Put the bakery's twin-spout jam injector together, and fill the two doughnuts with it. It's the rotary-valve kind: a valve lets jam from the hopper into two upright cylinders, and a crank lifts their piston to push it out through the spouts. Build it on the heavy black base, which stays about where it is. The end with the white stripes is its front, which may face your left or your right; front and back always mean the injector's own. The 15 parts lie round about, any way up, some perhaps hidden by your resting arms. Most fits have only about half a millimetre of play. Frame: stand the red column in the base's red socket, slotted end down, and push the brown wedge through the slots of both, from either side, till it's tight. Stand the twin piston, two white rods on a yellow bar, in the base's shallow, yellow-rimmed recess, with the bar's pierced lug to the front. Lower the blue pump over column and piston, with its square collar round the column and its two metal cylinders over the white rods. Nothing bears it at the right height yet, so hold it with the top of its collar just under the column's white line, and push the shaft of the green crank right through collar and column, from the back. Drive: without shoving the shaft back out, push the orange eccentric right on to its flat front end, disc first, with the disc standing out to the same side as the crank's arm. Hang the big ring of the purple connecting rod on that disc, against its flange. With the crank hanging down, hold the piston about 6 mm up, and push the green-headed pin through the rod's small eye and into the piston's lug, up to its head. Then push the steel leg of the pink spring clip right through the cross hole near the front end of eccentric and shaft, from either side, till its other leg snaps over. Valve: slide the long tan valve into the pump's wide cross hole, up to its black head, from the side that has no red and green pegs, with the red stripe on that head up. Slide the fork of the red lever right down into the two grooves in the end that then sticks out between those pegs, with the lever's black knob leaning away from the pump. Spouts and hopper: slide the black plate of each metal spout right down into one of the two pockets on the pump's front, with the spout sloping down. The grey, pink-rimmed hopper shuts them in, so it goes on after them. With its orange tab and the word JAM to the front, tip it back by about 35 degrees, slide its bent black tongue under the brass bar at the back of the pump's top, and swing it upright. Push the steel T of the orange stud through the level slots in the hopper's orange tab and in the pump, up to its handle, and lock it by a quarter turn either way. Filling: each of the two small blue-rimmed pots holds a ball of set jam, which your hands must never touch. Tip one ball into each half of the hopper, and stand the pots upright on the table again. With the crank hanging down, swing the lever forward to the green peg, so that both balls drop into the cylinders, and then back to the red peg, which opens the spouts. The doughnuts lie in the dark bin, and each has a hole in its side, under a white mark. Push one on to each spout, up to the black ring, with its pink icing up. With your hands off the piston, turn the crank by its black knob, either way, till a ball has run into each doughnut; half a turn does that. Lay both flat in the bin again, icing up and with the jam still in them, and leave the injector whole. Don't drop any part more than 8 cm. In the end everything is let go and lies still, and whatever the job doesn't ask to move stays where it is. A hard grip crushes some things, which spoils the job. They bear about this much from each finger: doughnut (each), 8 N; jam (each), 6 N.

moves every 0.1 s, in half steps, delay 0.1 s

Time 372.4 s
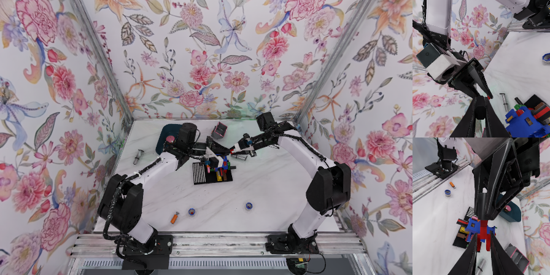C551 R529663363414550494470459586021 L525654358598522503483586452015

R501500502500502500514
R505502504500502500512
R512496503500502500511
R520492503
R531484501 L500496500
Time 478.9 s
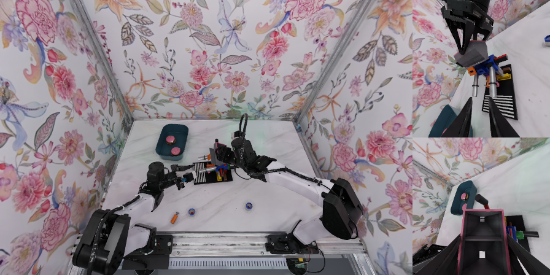C551 R520675372455558568584554510066 L488683354581523553529564429028

R498502497498500501490
R498502497
R498502497
R498502497
R498502497
R504502499
R512502499
R510502500
R507502500
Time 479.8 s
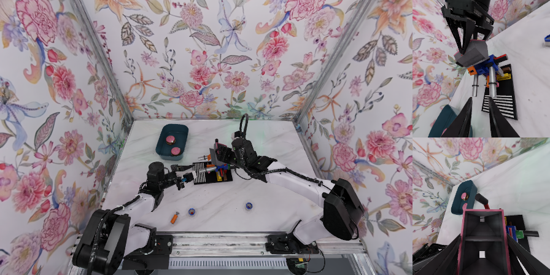C551 R521675371454558567583554510066 L488683354581523553529564428028

R504502502
R504502502
R504502502
R504502502
R504502502
R504502502
R504502502
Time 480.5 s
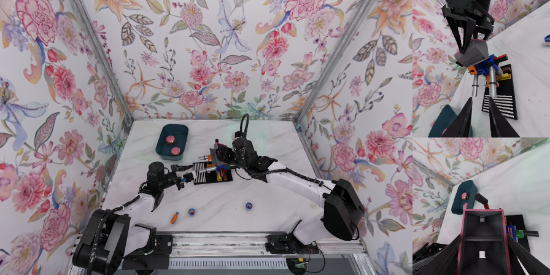C551 R521675371454558567583554510066 L488683354581523553529564428028

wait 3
R508502501
R514500502
R513500500
R508500501
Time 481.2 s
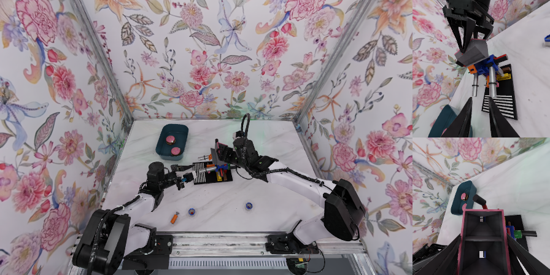C551 R522675372455558568583554509066 L488683354581523553529564428028

R502500499
hold
hold
R504500499500496500506
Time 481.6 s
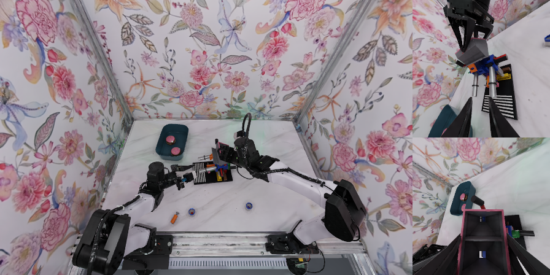C551 R523675372455558568584554509066 L488683354581523553529564428028

R510500500
R513500500
R507500500
hold
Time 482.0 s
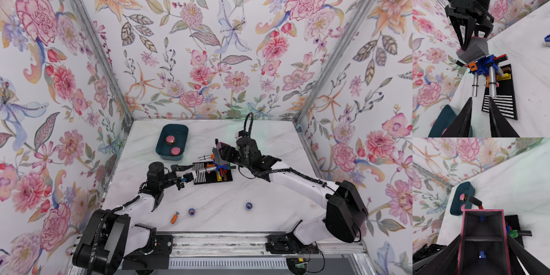C551 R525675372455559567583555508066 L488683354581523553529564428028

hold
hold
R492502496502498489507
R486502495503498480500
